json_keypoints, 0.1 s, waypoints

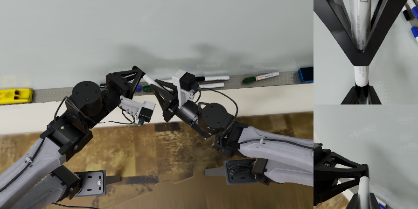R 244 11 242, 71 70 -1, 68 -69 -26, 16. L 279 61 242, 68 -68 -28, -20 20 -96, 18. Camera 16 21 811, 29 -1 -96, -7 -100 -1
{"right": {"points": [159.1, -73.1, 243.1, 232.3, 23.7, 246.6, 256.6, -1.1, 237.3]}, "left": {"points": [197.8, 142.5, 276.2, 275.1, 64.6, 224.4, 282.5, 57.0, 260.4]}}

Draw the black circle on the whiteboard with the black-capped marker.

{"right": {"points": [153.7, -80.1, 240.1, 232.0, 11.4, 241.8, 245.6, -2.4, 236.7]}, "left": {"points": [204.6, 152.0, 274.9, 293.0, 82.6, 231.6, 297.1, 78.7, 250.8]}}
